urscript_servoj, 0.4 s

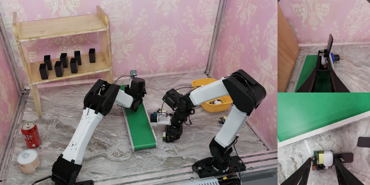R joints 33 78 35 -30 -10 -38, 198 -144 20, 14 30 -94, 95 -32 4, 60. L joints -41 144 96 32 -36 -10, 548 -44 75, 97 -7 -22, -7 -100 1, 28. Camera -587 152 852, 80 -16 -58, -20 -98 0
servoj([0.5831, 1.3688, 0.6107, -0.5208, -0.1691, -0.6548]) # right
rq_move(95) # right
servoj([-0.7100, 2.5068, 1.6746, 0.5553, -0.6280, -0.1694]) # left
rq_move(180) # left

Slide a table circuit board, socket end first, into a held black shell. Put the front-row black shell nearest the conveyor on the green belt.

rq_move(133) # right
servoj([-0.7100, 2.5082, 1.6747, 0.5226, -0.6311, -0.1785]) # left
rq_move(104) # left
